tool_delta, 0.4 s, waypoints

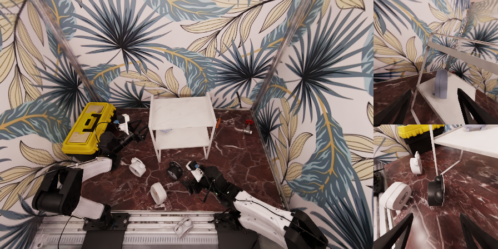R 14 780 290, -73 49 47, 59 13 79, 84. L -216 633 502, 67 -9 74, 68 -32 -66, 83. Camera 889, 1 78 62, 100 -1 0

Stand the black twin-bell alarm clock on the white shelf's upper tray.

R493497545501498500501 L500500500500500500501
